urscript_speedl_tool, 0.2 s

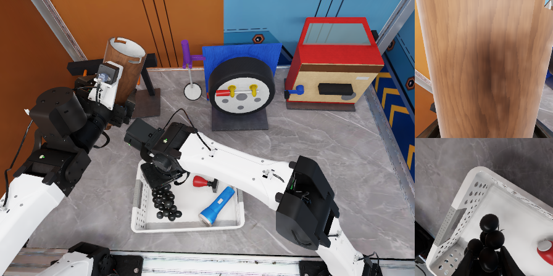R -166 614 230, -35 93 4, 80 28 54, 32. L -243 416 396, 16 21 96, 86 44 -24, 83. Camera 720, -5 86 50, 100 6 0

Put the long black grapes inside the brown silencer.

speedl(in_tool([0.000, 0.001, 0.003, -0.02, -0.01, 0.02]), a=5) # right
rq_move(255) # right
speedl(in_tool([0.000, 0.000, 0.000, 0.00, 0.00, 0.00]), a=5) # left
rq_move(145) # left
